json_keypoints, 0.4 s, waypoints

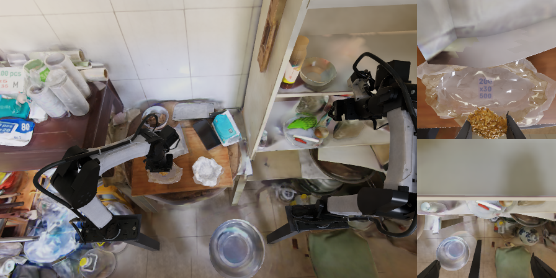R 279 -447 321, 48 -1 -88, 0 -100 1, 92. L 218 208 57, -2 1 -100, -3 -100 -1, 31. Camera -150 22 933, 50 -1 -87, -5 -100 -2
{"right": {"points": [221.7, -446.0, 425.8, 279.3, -391.1, 320.0, 279.3, -502.9, 321.0]}, "left": {"points": [219.9, 206.8, 176.5, 216.9, 182.1, 56.4, 218.3, 233.5, 56.8]}}

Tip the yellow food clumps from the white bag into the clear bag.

{"right": {"points": [221.7, -446.0, 425.8, 279.3, -391.1, 320.1, 279.3, -502.9, 321.1]}, "left": {"points": [223.0, 207.6, 164.5, 220.8, 184.6, 44.2, 222.6, 234.6, 45.0]}}
